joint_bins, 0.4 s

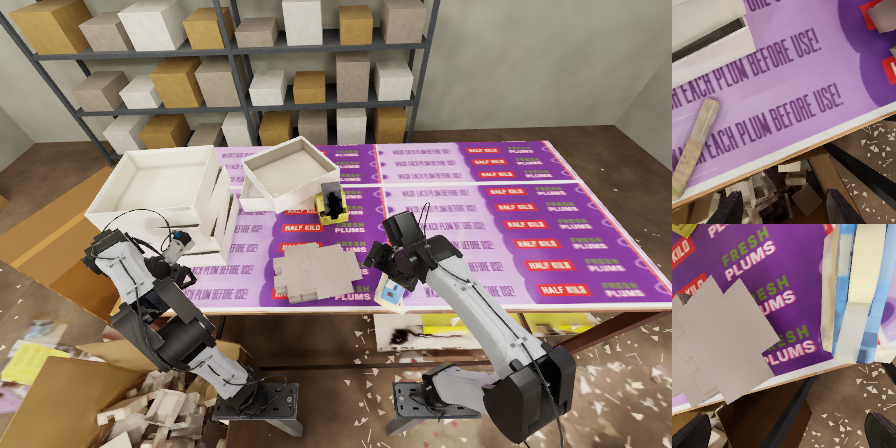R joints 23 72 67 -58 -1 50, 272 -111 207, 42 20 -89, -36 -86 -36, 92. L joints 49 98 87 -73 23 69, 269 438 178, 37 -18 -91, -37 -93 4, 51. Camera -125 6 860, 65 2 -76, 0 -100 -2

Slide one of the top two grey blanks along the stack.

153 143 108 163 131 177 255 142 172 156 124 132 172 139
